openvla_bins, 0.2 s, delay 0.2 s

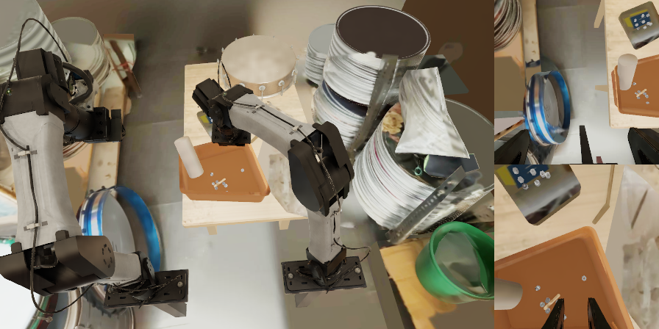R -35 -72 866, 7 17 98, 100 3 -7, 23. L -328 -70 679, -1 9 100, 100 -8 2, 92. Camera 833, -1 -54 -84

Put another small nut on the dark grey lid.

129 143 154 128 132 136 65 128 128 128 128 128 128 255
